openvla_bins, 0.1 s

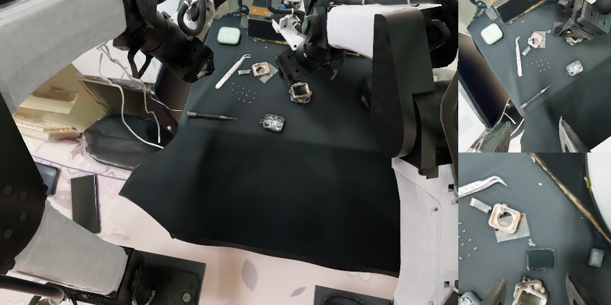R 147 -190 724, -13 2 99, 84 -52 12, 59. L -55 -163 575, 39 3 92, 70 64 -31, 49. Camera 681, -9 -34 -94

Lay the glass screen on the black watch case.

128 129 129 128 128 128 167 128 128 128 128 128 128 137
